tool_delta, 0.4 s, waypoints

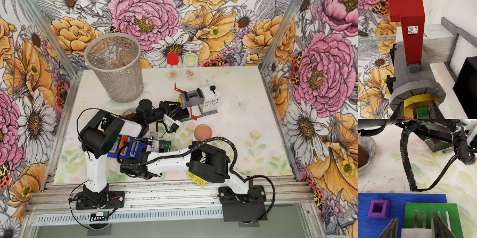R -99 871 364, 11 57 81, 99 0 -14, 44. L -4 824 557, 84 16 51, -17 98 -2, 31. Camera 937, 0 86 51, 100 0 0

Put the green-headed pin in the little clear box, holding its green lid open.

R500500500500500500500 L497505501498498498499
